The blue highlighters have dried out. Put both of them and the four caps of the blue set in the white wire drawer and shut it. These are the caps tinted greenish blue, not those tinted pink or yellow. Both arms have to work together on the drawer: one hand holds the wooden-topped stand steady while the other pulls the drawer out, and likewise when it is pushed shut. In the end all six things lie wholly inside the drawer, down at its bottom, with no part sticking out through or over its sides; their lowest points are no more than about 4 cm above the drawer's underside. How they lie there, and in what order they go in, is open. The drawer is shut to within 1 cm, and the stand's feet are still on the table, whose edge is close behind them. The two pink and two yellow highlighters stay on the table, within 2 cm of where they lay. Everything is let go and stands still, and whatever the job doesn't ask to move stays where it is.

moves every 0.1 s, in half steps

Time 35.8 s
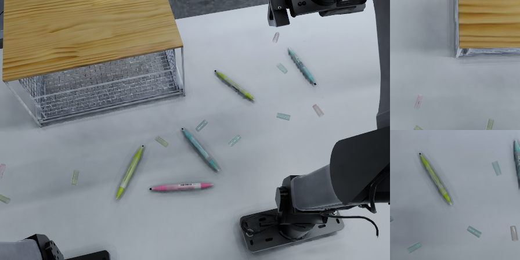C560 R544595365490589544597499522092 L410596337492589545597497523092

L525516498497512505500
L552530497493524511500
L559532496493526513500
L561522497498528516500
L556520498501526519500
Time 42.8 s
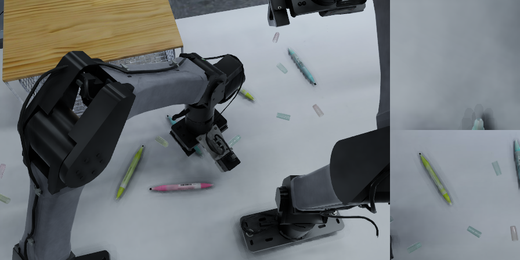C560 R544595365490589544597499522092 L504672341500600501421500439061

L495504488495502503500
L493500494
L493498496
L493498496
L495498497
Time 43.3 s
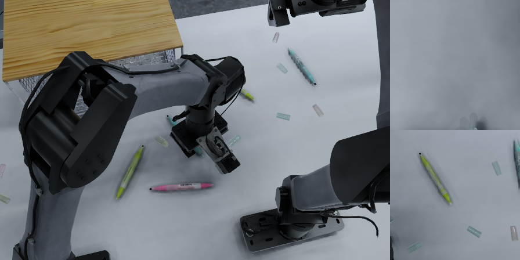C560 R544596365490589544597499522092 L503672340499600499420499439061

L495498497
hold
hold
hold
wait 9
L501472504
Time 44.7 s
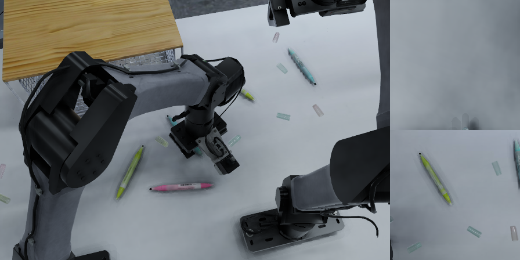C560 R544596365490589544597499522092 L503672340498600498420498439061

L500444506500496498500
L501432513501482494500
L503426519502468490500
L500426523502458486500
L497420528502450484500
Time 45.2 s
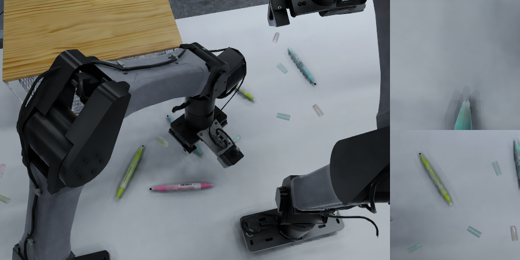C560 R544596365490589544597499522092 L502666341498600496428496431061

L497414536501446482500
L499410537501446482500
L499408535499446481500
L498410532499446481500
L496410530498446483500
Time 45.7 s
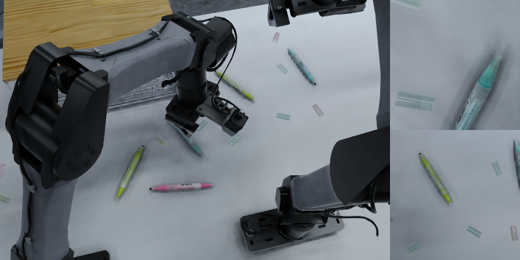C560 R544596365490589544597499522092 L501655348506600495452499412061

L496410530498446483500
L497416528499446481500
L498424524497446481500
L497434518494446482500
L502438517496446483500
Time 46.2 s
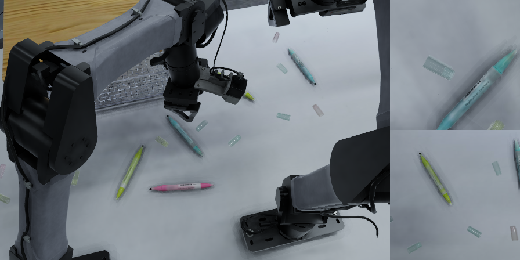C560 R544596365490589544597499522092 L500646352513599495480497402061

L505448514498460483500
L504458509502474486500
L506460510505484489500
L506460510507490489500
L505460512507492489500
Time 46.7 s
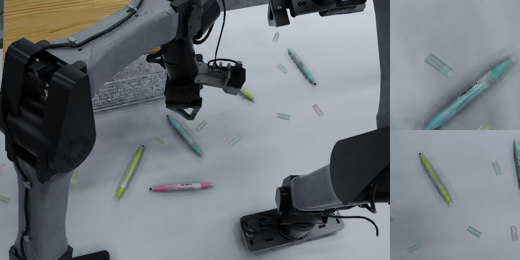C560 R544596365490589544597499522092 L500645352515599493493494400061

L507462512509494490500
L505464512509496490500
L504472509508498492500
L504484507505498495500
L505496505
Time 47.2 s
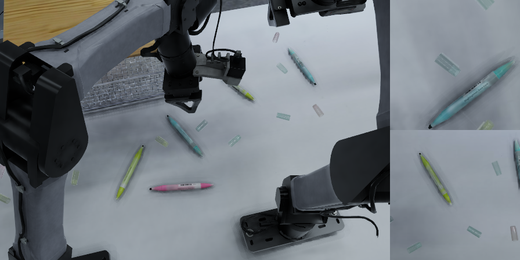C560 R544596365490589544597499522092 L500640353520598497495498400061

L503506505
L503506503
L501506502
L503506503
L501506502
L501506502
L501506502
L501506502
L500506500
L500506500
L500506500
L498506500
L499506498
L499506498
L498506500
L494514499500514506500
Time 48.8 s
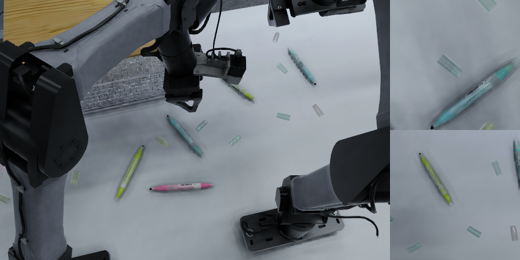C560 R544596365490589544597499522092 L501640354520598498495499400061

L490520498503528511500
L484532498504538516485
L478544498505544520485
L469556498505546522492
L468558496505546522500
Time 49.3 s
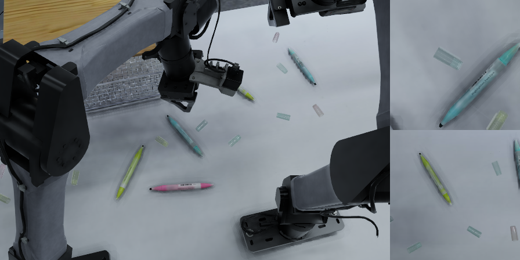C560 R544596365490589544597499522092 L498644353514599497476501403046

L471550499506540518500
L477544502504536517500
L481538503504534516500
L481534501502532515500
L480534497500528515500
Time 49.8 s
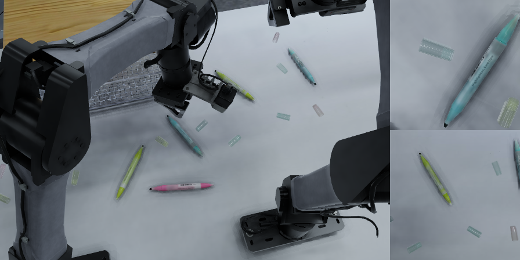C560 R544596365490589544597499522092 L495649353508600498459501409046

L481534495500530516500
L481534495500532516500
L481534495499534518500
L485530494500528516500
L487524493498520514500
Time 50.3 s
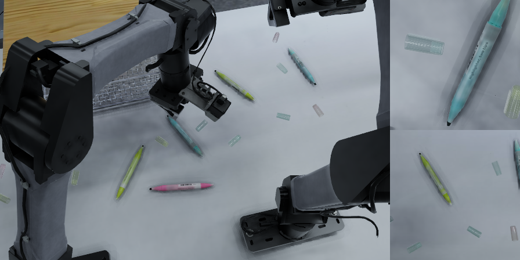C560 R544596365490589544597499522092 L493652354503600499447501415046

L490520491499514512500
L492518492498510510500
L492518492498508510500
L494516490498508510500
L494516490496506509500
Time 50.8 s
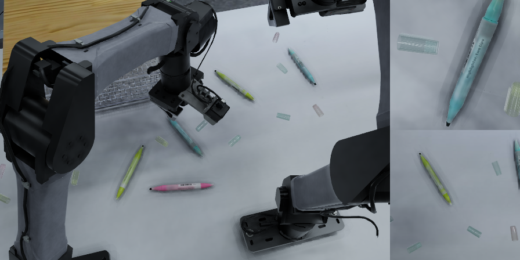C560 R544596365490589544597499522092 L493654354501600499443499418046

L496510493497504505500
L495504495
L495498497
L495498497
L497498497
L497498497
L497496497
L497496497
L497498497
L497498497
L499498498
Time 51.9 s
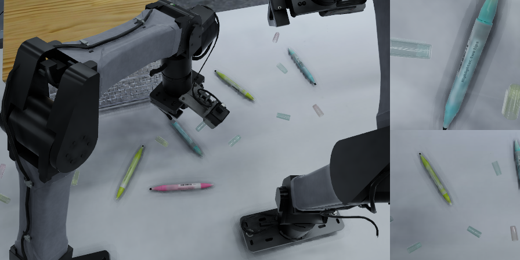C560 R544596365490589544597499522092 L492655353499600498442497419046

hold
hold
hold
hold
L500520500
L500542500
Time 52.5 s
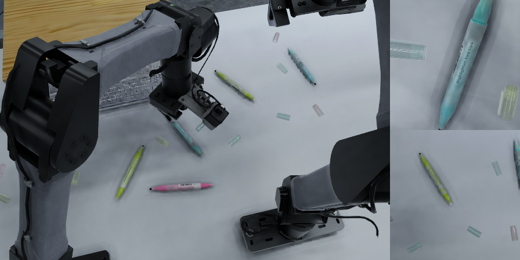C560 R544596365490589544597499522092 L491656352497600496442495419046

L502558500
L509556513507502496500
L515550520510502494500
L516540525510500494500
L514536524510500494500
